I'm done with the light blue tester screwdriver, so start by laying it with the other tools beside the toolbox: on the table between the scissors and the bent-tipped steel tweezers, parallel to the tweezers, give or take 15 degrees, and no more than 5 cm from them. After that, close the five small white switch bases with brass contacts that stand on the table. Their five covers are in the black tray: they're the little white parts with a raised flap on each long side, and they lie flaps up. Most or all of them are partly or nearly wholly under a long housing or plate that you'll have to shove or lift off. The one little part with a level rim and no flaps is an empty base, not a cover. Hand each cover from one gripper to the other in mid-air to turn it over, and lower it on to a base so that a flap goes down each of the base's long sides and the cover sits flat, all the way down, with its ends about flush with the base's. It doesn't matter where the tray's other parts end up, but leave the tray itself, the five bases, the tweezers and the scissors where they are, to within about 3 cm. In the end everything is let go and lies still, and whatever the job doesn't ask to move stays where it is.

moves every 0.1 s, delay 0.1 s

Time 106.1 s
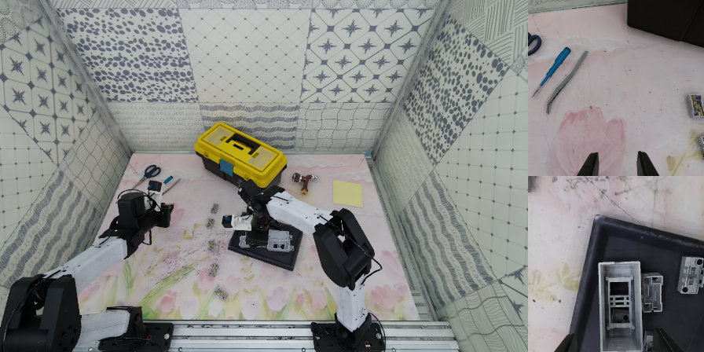C550 R488704351476597499506503600054 L414690376515558580598500482028

R493516507
R495516504
R498517502
R500516502
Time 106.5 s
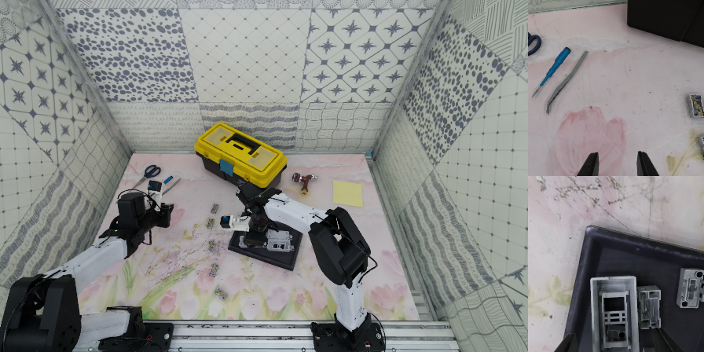C550 R486708352474597500507502600054 L414690376515558580598500482028

R501514502
R501514502
R501515502
R502514502
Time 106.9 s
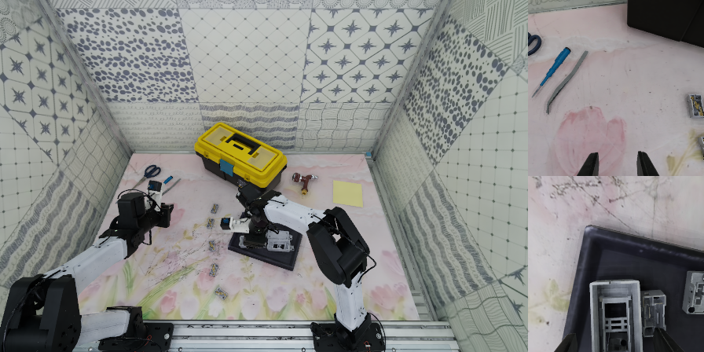C550 R486710352474597500507501600054 L414690376515558580598500482028

R502512502
R501509502
R501508502
R502508502
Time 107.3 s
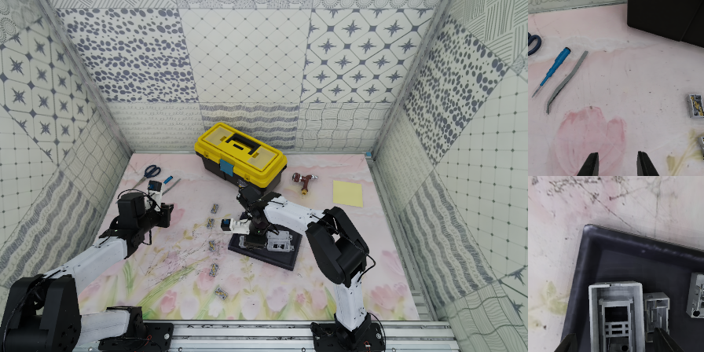C550 R486711352474597501507501600054 L414690376515558580598500482028

R502507501
R502504501
R501502501
R501500501
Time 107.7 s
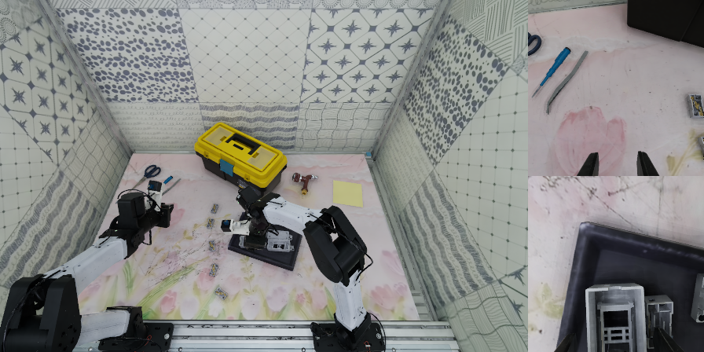C550 R486713352475597500507502600054 L414690376515558580598500482028

hold
hold
hold
R500500500500500499474
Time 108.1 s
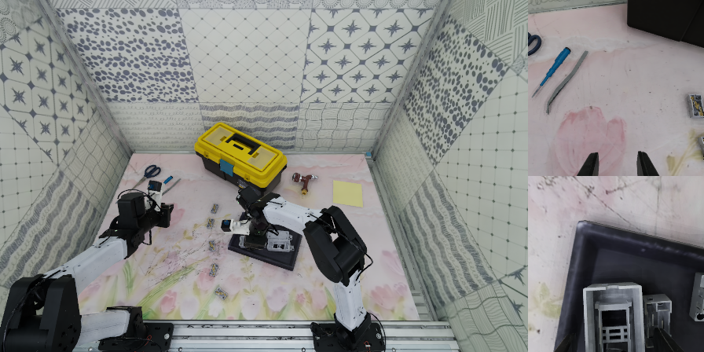C550 R486713352475597501507501600054 L414690376515558580598500482028

R500500500500500499474
R500500500500500499487
R500499500500500500494
R499499500500500500494
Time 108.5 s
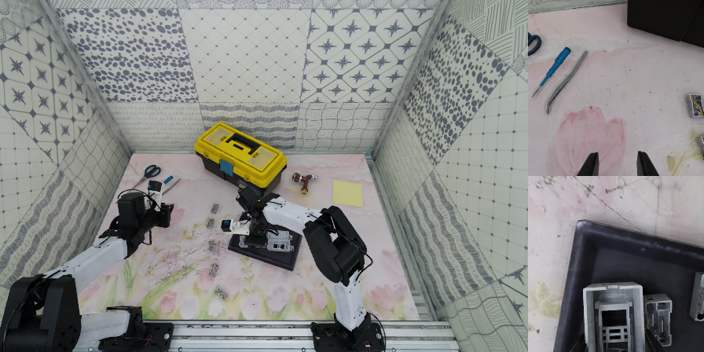C550 R486713352476597501507501600035 L414690376515558580598500482028

R499499501500500500494
R499480497500500501504
R499462493500500502500
R498463479500500506500
R497467467502500511500
R497476461502500513500
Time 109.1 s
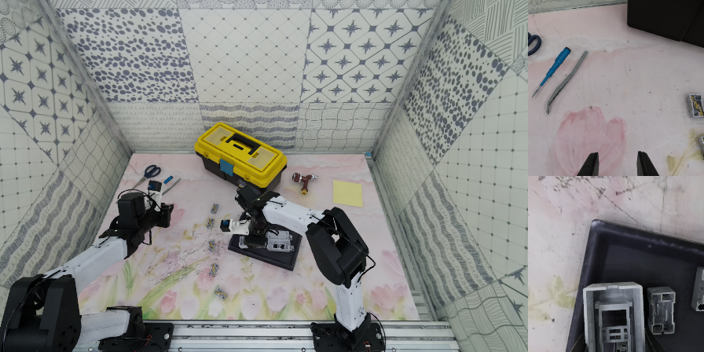C550 R487709349476597500507502600035 L414690376515558580598500482028

R496488458501500515500
R491494463501501516500
R490496466502502517500
R487490480502501515500
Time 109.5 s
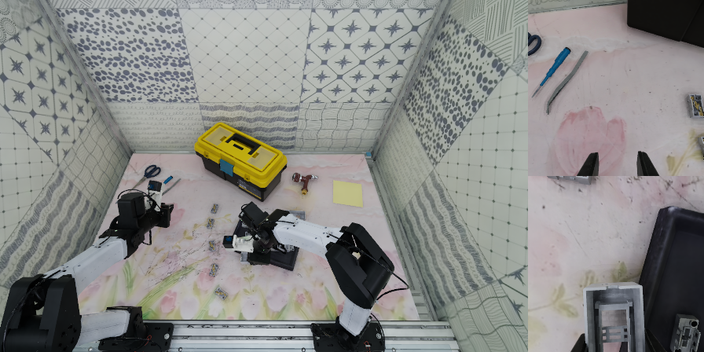C550 R489709334470595499507503600035 L414690376515558580598500482028

R485493490503501514500
R485498496503501513500
R489503493502501511500
R491502492501500510500
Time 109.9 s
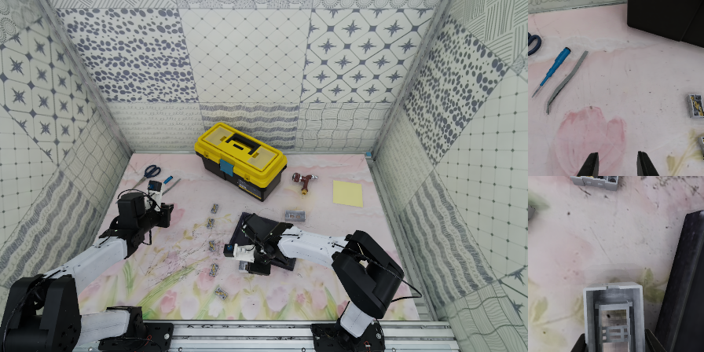C550 R488713328464593500508503600035 L414690376515558580598500482028

R488497496502500510500
R488494498502500510500
R489494499502500509500
R491496499502499508500
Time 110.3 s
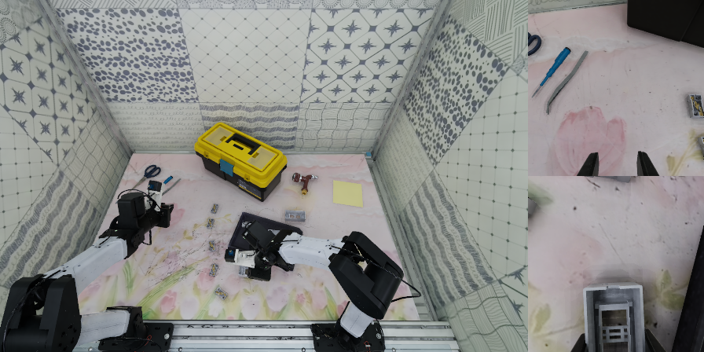C550 R487715327461592501508502600035 L414690376515558580598500482028

R492497500502499507500
R492499500501499506500
R492498500501499506500
R494497499500499505500
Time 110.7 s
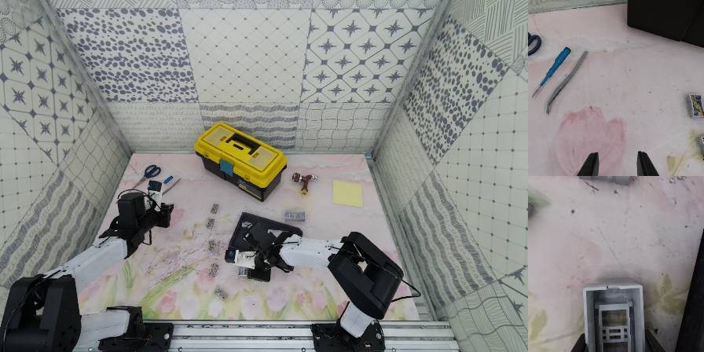C550 R486716327459591503509501600035 L414690376515558580598500482028

R495498498500499504500
R496498497499499504500
R496497497499499504500
R496498497499499504500
